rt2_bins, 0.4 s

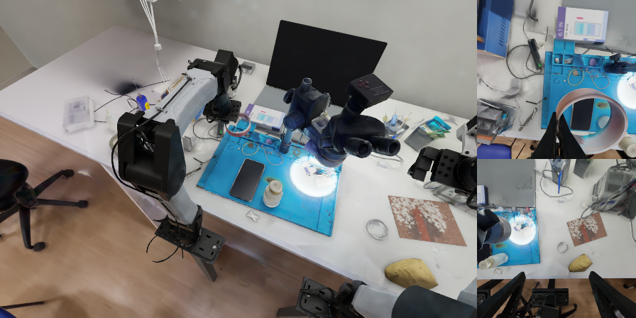R 272 -275 314, 45 0 -89, -2 -100 -1, 95. L 337 265 199, 36 4 -93, 14 -99 1, 5. Camera -127 16 719, 53 23 -81, 42 -91 1

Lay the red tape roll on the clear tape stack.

0 128 128 128 128 128 128 0 102 154 129 128 128 152 255
